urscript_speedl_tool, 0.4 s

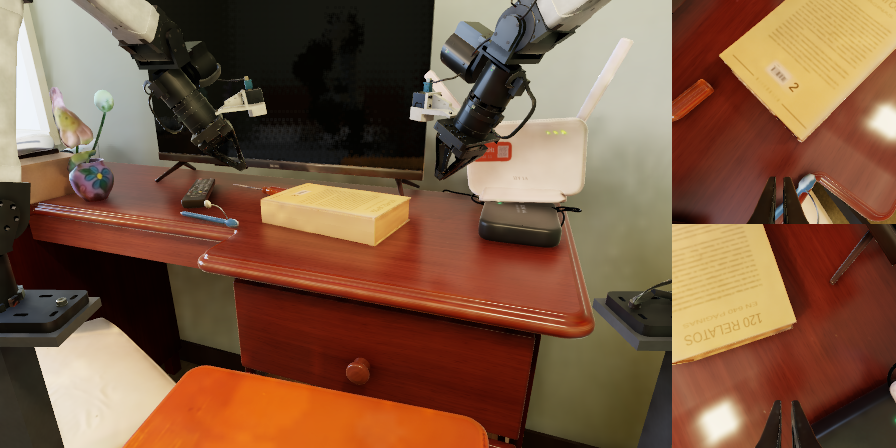R 179 164 712, -32 86 39, 76 -1 65, 9. L -182 160 787, 55 82 15, 25 1 -97, 7. Camera 273, 0 34 94, 100 1 0

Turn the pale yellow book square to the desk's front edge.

speedl(in_tool([0.011, -0.006, 0.030, 0.03, 0.00, -0.04]), a=5) # right
rq_move(255) # right
speedl(in_tool([0.007, -0.003, 0.038, -0.08, 0.02, 0.10]), a=5) # left
rq_move(255) # left
